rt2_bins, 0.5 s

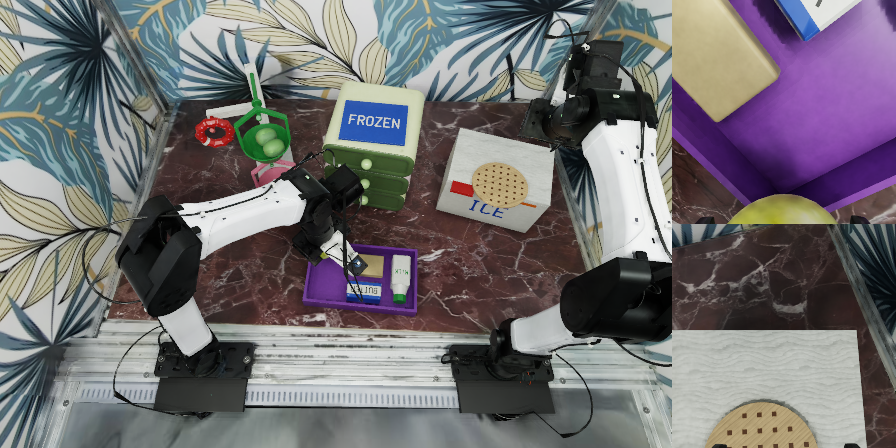R 388 -369 287, 60 -19 -77, -30 -95 -1, 50. L 226 57 86, 6 -6 -100, -73 68 -9, 58. Camera -127 11 844, 48 3 -88, 1 -100 -2

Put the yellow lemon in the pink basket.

0 128 128 128 128 128 128 111 141 142 136 72 111 196 98
